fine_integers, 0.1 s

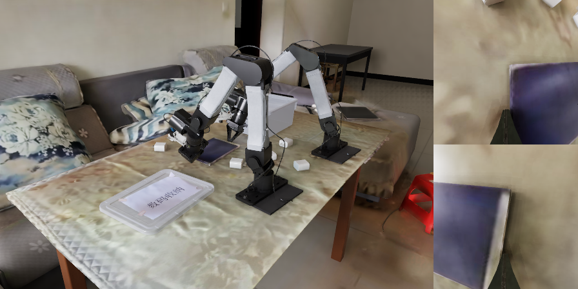R 350 2 14, 20 32 -92, 26 -93 -27, 0. L 337 235 15, 52 -35 -78, 1 -91 42, 0. Camera -533 988 553, 64 -66 -39, -71 -70 0
35005,207,1439,-27974,-3323,-3516,0,33699,23450,1525,26195,1783,7330,0

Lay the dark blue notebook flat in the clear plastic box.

35039,713,1122,-28040,-3441,-3350,0,33245,22660,1360,26359,2168,7224,0
